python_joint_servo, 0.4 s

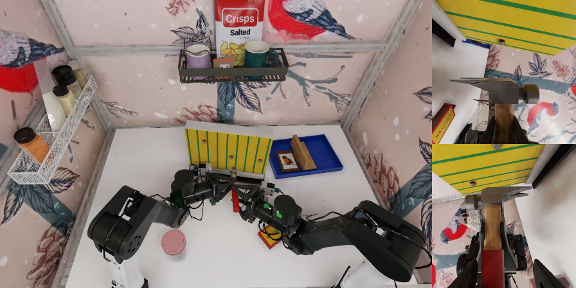R joints 45 93 24 62 -6 99, 288 -1 154, 64 76 -13, -22 2 -97, 62. L joints -28 103 36 59 41 -94, 331 5 159, 36 -93 -10, 19 -3 98, 18. Camera -121 64 888, 65 0 -76, -2 -100 -1
right.servo_j([0.777, 1.631, 0.417, 1.081, -0.098, 1.728])
right.gripper.move(0.062)
left.servo_j([-0.482, 1.801, 0.633, 1.038, 0.715, -1.646])
left.gripper.move(0.018)

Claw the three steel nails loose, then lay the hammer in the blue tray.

right.servo_j([0.778, 1.639, 0.437, 1.086, -0.082, 1.736])
left.servo_j([-0.480, 1.806, 0.633, 1.045, 0.707, -1.642])
left.gripper.move(0.000)
